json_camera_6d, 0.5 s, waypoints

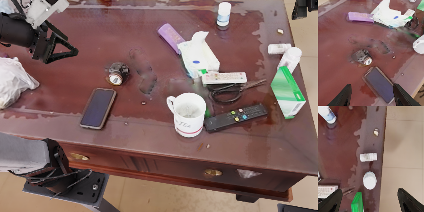R 394 -233 567, 12 10 99, 99 1 -12, 85. L -223 -149 543, 63 4 77, 58 63 -52, 63. Camera 554, -9 -58 -81
{"right": {"position": [0.394, -0.233, 0.567], "rotation": [0.023, -0.995, 0.096, 0.992, 0.011, -0.124], "gripper": 0.085}, "left": {"position": [-0.223, -0.149, 0.543], "rotation": [0.507, -0.778, -0.372, 0.583, 0.627, -0.516], "gripper": 0.063}}

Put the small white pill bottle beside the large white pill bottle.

{"right": {"position": [0.380, -0.215, 0.514], "rotation": [0.045, -0.999, 0.012, 0.989, 0.043, -0.139], "gripper": 0.086}, "left": {"position": [-0.223, -0.149, 0.543], "rotation": [0.507, -0.778, -0.372, 0.583, 0.627, -0.517], "gripper": 0.064}}
